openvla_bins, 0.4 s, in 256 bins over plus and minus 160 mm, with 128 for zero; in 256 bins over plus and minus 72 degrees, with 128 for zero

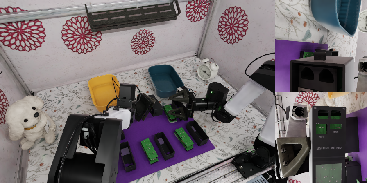R 149 62 697, -100 6 4, 7 77 63, 84. L 58 60 709, 59 -5 81, 47 -79 -39, 49. Camera 651, 0 -72 -69

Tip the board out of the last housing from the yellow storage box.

128 128 128 128 129 128 232 129 129 128 128 128 129 17
